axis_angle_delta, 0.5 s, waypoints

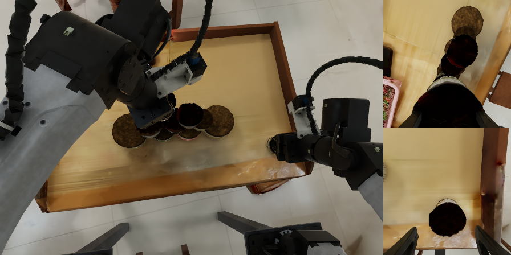R 254 -290 81, 33 2 -95, 4 -100 0, 72. L 330 29 198, 12 -28 -95, -93 -38 -1, 50. Camera 159 21 636, 26 -12 -96, -10 -99 10

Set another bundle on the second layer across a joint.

right position: 0.0 0.0 0.0; rotation: -0.09 -1.00 0.00 0.1; gripper: 7.3
left position: -0.2 -0.6 -4.6; rotation: -0.31 -0.03 -0.95 5.0; gripper: 2.6
